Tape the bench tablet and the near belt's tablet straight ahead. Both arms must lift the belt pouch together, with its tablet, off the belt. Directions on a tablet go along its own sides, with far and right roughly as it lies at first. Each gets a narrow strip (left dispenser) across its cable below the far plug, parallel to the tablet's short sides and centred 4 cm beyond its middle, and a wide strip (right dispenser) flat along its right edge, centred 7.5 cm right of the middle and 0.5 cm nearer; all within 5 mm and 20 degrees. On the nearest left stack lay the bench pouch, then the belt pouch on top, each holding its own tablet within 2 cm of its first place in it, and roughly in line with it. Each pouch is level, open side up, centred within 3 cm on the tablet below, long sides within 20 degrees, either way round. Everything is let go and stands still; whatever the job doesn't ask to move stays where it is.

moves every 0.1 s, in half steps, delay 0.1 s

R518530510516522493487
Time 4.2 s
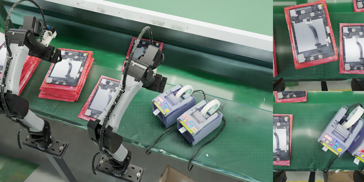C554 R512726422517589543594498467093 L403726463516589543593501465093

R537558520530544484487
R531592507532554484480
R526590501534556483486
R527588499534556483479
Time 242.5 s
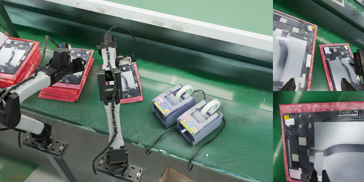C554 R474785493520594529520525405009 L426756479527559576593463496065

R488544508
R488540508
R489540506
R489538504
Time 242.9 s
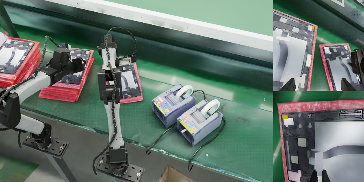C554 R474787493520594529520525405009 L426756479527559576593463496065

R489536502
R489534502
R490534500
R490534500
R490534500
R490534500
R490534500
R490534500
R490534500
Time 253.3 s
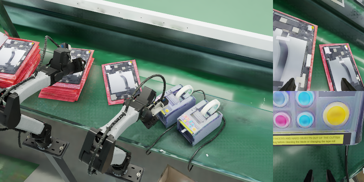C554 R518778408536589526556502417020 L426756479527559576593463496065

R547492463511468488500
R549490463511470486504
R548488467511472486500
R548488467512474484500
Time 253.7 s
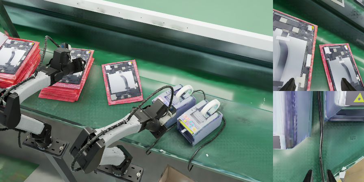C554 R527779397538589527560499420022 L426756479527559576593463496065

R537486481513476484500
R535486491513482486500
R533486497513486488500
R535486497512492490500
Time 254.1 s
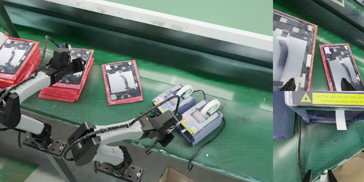C554 R533780389540587528561497421023 L426756479527559576593463496065

R533486499510494490500
R530482504512494490500
R525478509512494490500
R525476517512496490500
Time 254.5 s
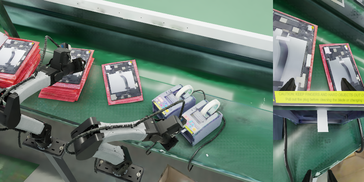C554 R537782386540588526560497420023 L426756479527559576593463496065

R525474526512496492500
R529472528514498493500
R530468531513500495500
R531466529514500493500
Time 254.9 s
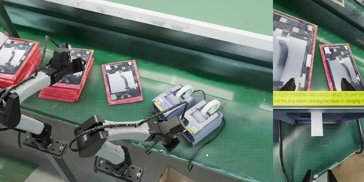C554 R539783386539589526559498419023 L426756479527559576593463496065

R525466528512500492500
R520470523512498490500
R516470520512498490500
R514470519512498490500
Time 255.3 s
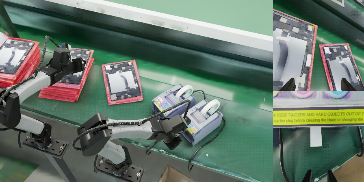C554 R540783387538589526559499419023 L426756479527559576593463496065

R515470517512498490500
R515470517512498490500
R515470517512498490500
R514470519512498490500
R514470519512498490500
R513472517510498492500
R511474517510496492500
R509476516510496492500
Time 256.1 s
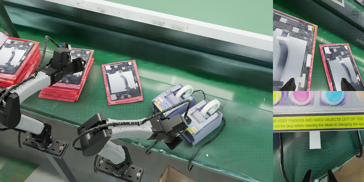C554 R541782387539588526558499418023 L426756479527559576593463496065

R509478516509496494500
R509478516509496494500
R509478516509496494500
R507478516509496494500
R507478516509496494500
R507480514509498494500
R505482513508498493500
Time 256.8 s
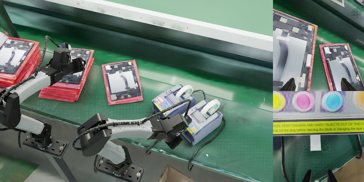C554 R541782388539588527558499419023 L426756479527559576593463496065

R506482511508498493500
R506482511508498493500
R504482511507498495500
R504484511507498495500
R504484511507498495500
R504484511507498495500
R504484511507498495500
R504484511507498495500
R504484509507498495500
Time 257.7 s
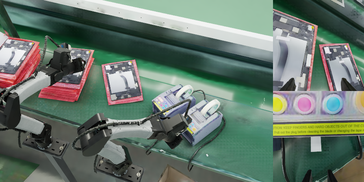C554 R542781388540587528558499419023 L426756479527559576593463496065

R505486507505498495500
R503492505
R502496502
hold
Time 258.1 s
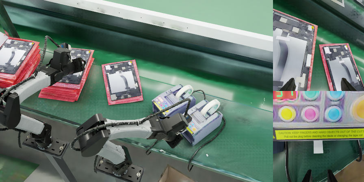C554 R542780389541586530559500419023 L426756479527559576593463496065

hold
R507496506
R512494511
R518494514
R518498514
R518502512
R518502512
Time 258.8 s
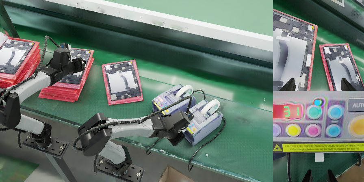C554 R544778391542585531559500419023 L426756479527559576593463496065

R518502510
R518502510
R513504505
R508506502
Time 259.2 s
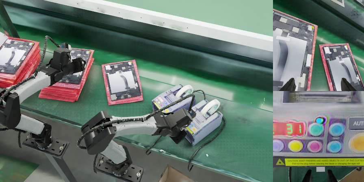C554 R547777393542585532560501420023 L426756479527559576593463496065

R505508497
R503508496
R503508496
R503508495
R503508495
R503508495
R503508495
R503508495
R503508495
R503504496
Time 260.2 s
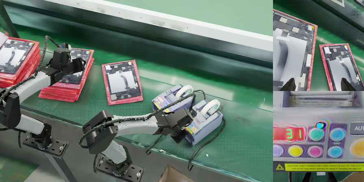C554 R547777394541585532559501420023 L426756479527559576593463496065

R503502496
hold
hold
R500502498498500500495
R500502498498500500495
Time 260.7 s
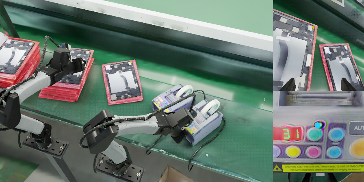C554 R548778393541586531559501419022 L426756479527559576593463496065

R500502498498500500495
R500502498500500500495
R500500500500500500495
R500502500500500500495
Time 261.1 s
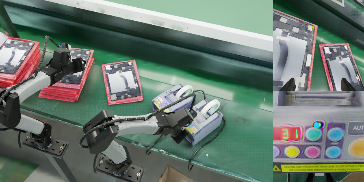C554 R548778393542586531559500419015 L426756479527559576593463496065

R500502500500500500495
R500502500500500500495
R498502500500500500495
R498502500500500500495
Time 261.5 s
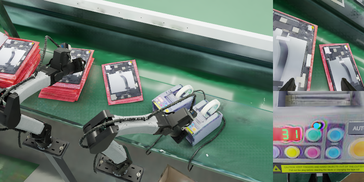C554 R548778393542585531559500419010 L426756479527559576593463496065

R498502500500500500495
R498502500500500500495
R487508495497500505508
R475514491496500511500
R472514488493500513500
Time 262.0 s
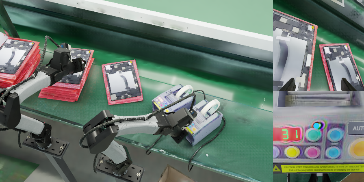C554 R548778393542585531559500419010 L426756479527559576593463496065

R468516485493500515500
R465514482493500515500
R463514482490500516500
R459514479490502516500
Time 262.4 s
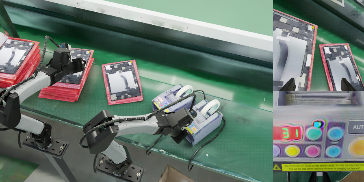C554 R547777393541586531559501419010 L426756479527559576593463496065

R458514477490502516500
R456514475488502516500
R454514474488502516500
R462514478491502514500
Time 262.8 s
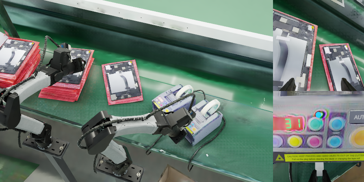C554 R545777392539587529559501419010 L426756479527559576593463496065

R467514481491502512500
R474512486494500509500
R482508490494500507500
R484506490497500505500
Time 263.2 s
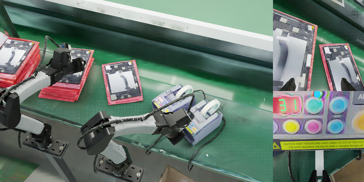C554 R543778390536589526558500419010 L426756479527559576593463496065

R485506493
R485504493
R485504493
R485504493
R487504493
R487504493
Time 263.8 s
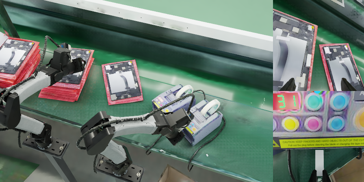C554 R542778390536590526558500418010 L426756479527559576593463496065

R489504496
R489506496
R489506496
R491504494
R491506494
R491504496
R491506496
R489506496
R491504496
R491506496
R443488507496488511500
R398470518492476519500
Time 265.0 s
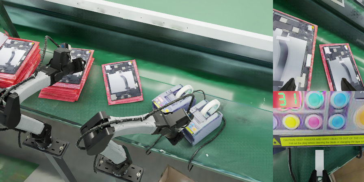C554 R541778390535590526558500419010 L426756479527559576593463496065

R386442535493468515500
R401422545496468507500
R421428557502470502500
R433440566502470498500
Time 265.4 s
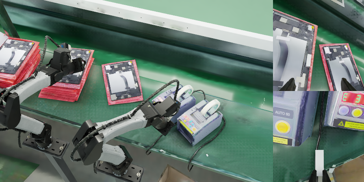C554 R528767399529590532573501431010 L426756479527559576593463496065

R442462582505470497500
R451470596507468495500
R461492610507468495500
R470504623507466495500
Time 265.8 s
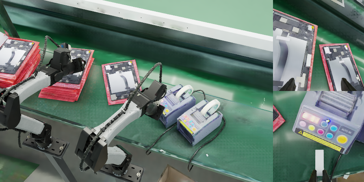C554 R517761413522589541586502450010 L426756479527559576593463496065

R471512629507466495500
R470512633509464494500
R468512634511464494500
R468512634511462494500
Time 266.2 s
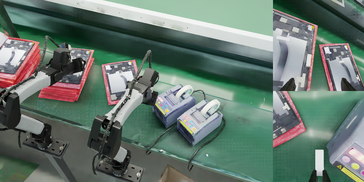C554 R510765433513589544595502469010 L426756479527559576593463496065

R470518633511460494500
R468522634511456494500
R466534632511454496500
R465540630511452496500
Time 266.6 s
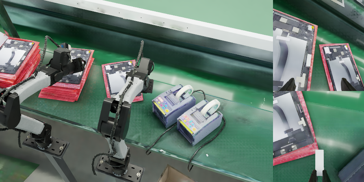C554 R505770452506588547599500487010 L426756479527559576593463496065

R466550624511452498500
R467556620509452498500
R470558612508458500500
R474558607508464500500
